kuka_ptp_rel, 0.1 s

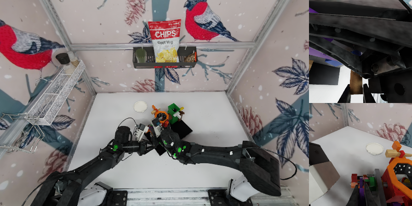R joints 59 97 52 24 22 6, 306 75 160, 76 55 -34, 59 -81 1, 10. L joints -23 71 25 12 52 -21, 223 71 125, 16 -92 -36, -59 -38 71, 17. Camera -51 62 798, 65 0 -76, -1 -100 -1

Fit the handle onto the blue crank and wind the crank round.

R: GRIP(9.4)
L: PTP_REL {A1 -0.07, A2 0.00, A3 0.20, A4 -0.33, A5 0.18, A6 0.06}
L: GRIP(0.0)
